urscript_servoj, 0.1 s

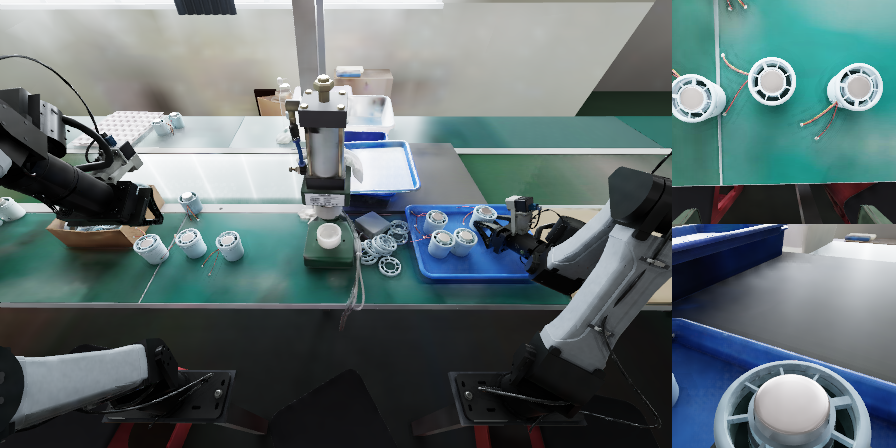R joints -33 124 35 68 -58 -17, 403 -398 48, 87 45 -19, 45 -89 0, 53. L joints 23 69 71 -70 10 22, 246 385 221, 40 -1 -92, 0 -100 1, 76. Camera -79 11 565, 67 0 -74, 1 -100 0
servoj([-0.5742, 2.1586, 0.6190, 1.1787, -1.0136, -0.3047]) # right
rq_move(109) # right
servoj([0.4084, 1.1999, 1.2336, -1.2282, 0.1704, 0.3762]) # left
rq_move(46) # left

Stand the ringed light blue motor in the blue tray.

servoj([-0.5819, 2.2264, 0.6303, 1.2147, -1.0402, -0.3068]) # right
rq_move(139) # right
